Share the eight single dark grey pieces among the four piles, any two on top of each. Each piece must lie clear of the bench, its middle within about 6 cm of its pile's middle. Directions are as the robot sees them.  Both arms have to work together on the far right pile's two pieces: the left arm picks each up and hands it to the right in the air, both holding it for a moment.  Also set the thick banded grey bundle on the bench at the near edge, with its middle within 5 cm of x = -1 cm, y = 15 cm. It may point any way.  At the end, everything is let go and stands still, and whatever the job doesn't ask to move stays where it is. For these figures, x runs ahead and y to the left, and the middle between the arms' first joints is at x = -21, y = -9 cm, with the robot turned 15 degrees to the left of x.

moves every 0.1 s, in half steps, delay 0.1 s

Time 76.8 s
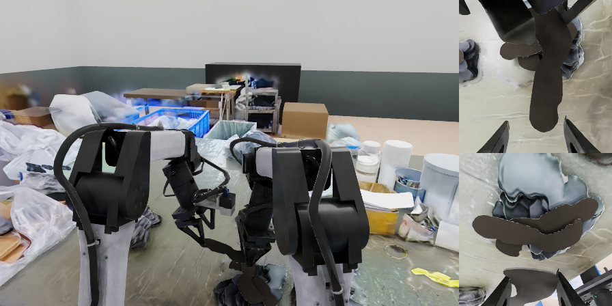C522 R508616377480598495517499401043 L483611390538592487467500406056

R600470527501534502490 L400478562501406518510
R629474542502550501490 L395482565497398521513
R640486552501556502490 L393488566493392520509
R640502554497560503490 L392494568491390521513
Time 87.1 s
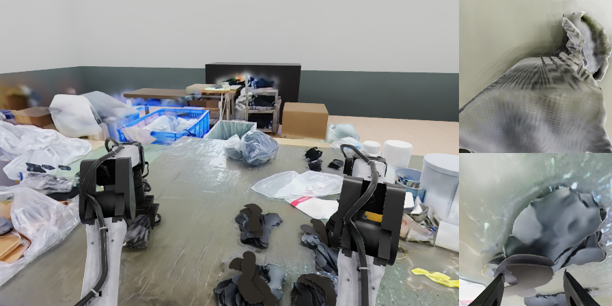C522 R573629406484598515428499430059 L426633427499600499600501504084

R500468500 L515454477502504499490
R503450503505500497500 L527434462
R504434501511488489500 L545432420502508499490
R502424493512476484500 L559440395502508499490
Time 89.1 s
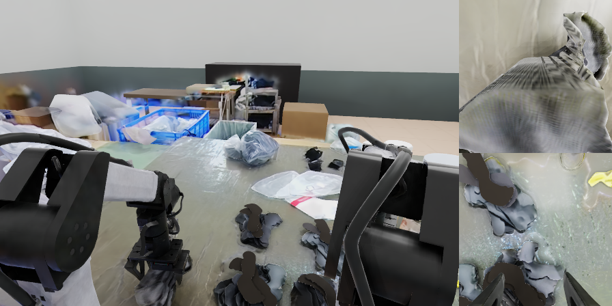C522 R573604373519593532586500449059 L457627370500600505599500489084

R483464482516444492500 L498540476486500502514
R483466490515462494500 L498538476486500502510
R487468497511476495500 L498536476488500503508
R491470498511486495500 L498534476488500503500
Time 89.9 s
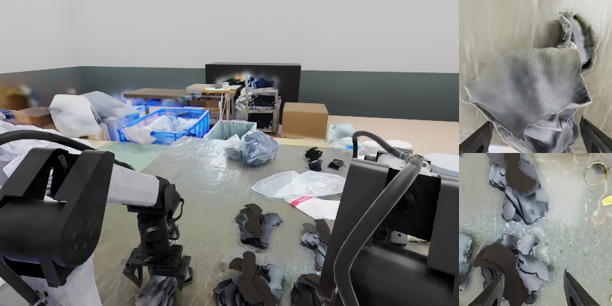C522 R571602370510591541597500476059 L457631368500600501599500489091

R498474499508498498500 L500508494
R498486501 L501506496
R500494500 L501504496
L501504496
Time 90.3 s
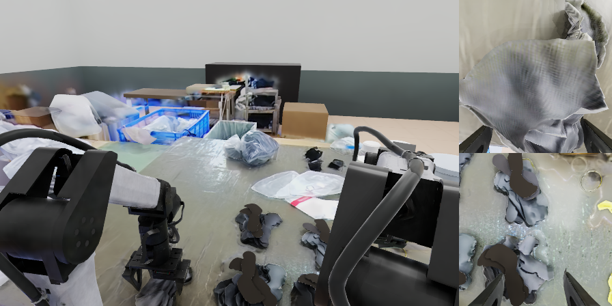C522 R570599369511589545597500477059 L457632367499600500599501489091

L503502495
L503502495
L503502497
L503502497
L501502498
L503502497
L503502497
L501502498
L501502498
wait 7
L503488503
L504476509
L506442515
L506408523
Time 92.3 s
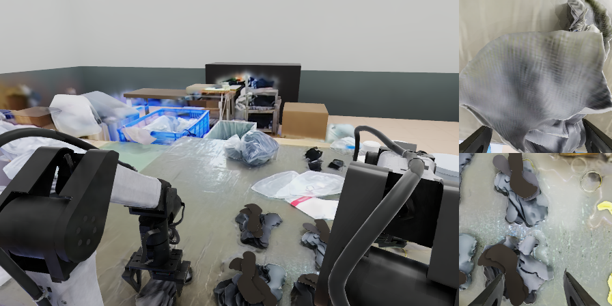C522 R571599369511589545597500477059 L457631364498600493599501489092

L504384540516500498500
L501376543521502501500
L497386534523502500500
L496396530523502502500
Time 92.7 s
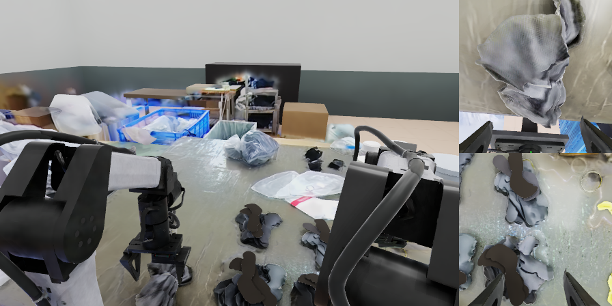C522 R571599369511589545597500477059 L458617365500600490599499490092

L494418522521502503500
L491432521521502503500
L491448521519502503500
L492454523519502503500
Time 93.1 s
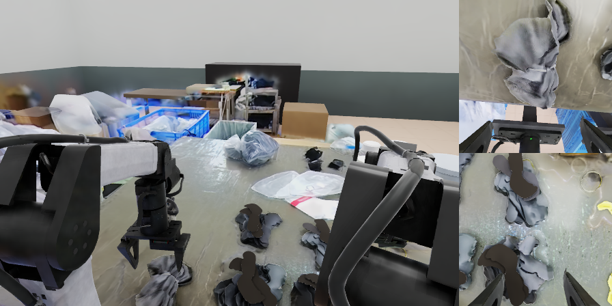C522 R571599369511589545597500477059 L458611364501600491599499490092

L492458523519502503500
L492460523519502503500
L492460523519502503500
L492460523519502503500
L492466519516502504500
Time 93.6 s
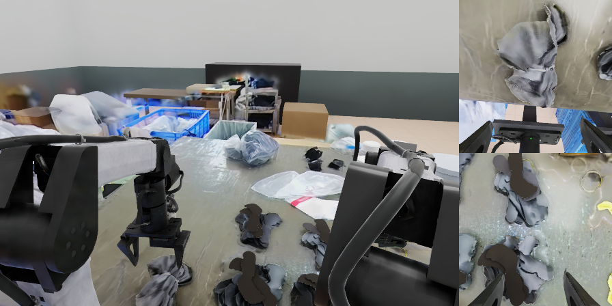C522 R571599369511589545597500477059 L458608366501600496599498490092

L492482510509500504500
L493494506
L494498502
L496500501
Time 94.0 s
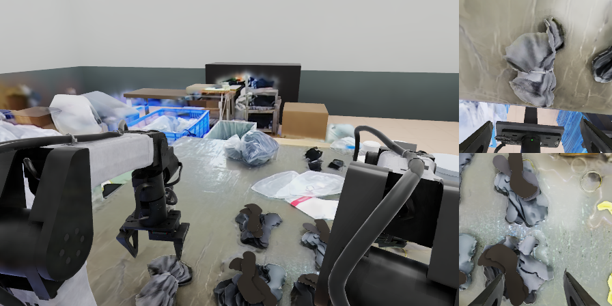C522 R571599369511589545597500477059 L458606367500600499599499490092

L499498502
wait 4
R499502511
R500504523
R500512556501496498500
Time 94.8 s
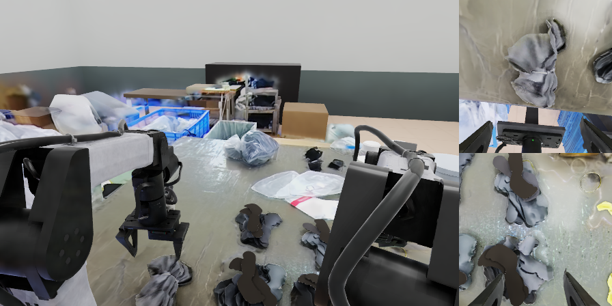C522 R571598370511588546597499477059 L458606367500600500599500490092

R502526584501492498500
R496540609501488498494
R494544617501488498494
R493544622503488497495
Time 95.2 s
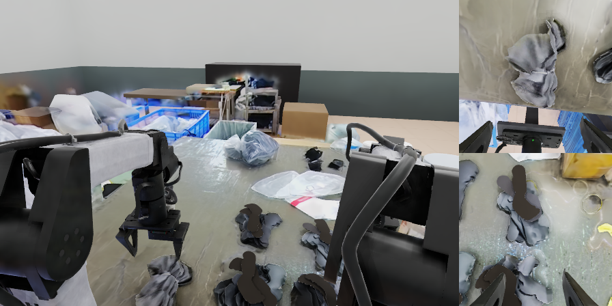C522 R572600383511586549598498482055 L458606367500600500599500490092

R493544624503488497500
R493548622501488498500
R493550624501488498500
R493554622503486497500
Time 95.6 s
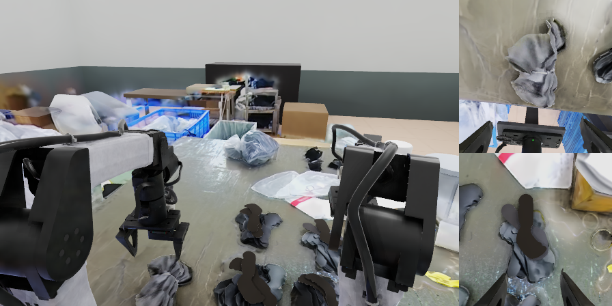C522 R573605406508584554599497490052 L458606367500600500599500490092

R491558622505486497500
R489562615503484497500
R487566609503484497500
R485572593501484498500
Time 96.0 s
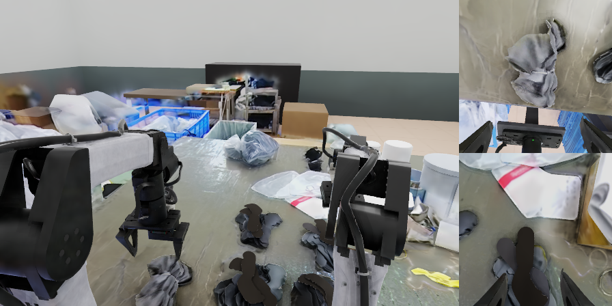C522 R575610424508581558600495494052 L458606367500600500599500490092

R481574577499484498500
R477574554500486500500
R475574538498488501500
R476562525498490501500
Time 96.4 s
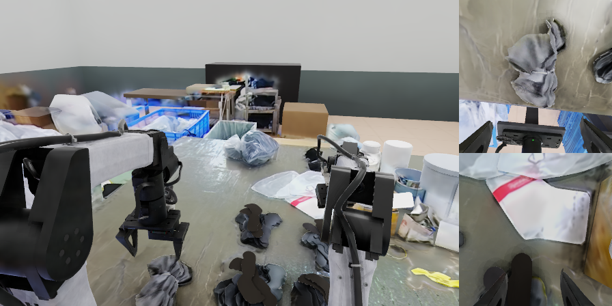C522 R576618435507580560600493498052 L458606367500600500599500490092

R476556519497492503500
R475544515497492503500
R476538512497492503500
R476534512497492503500
